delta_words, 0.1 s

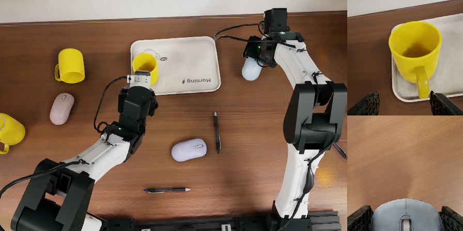R 277 839 533, 0 90 44, 94 15 -31, 60. L -109 780 381, -4 51 86, 99 16 -5, 43. Camera 907, 0 94 35, 100 1 0

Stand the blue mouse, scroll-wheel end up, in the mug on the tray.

R left 40 up 40 near 1 tipaway 9 ccw 7 tipleft 3 close 21 L left 18 up 5 near 5 tipaway 1 cw 4 tipleft 8 open 1
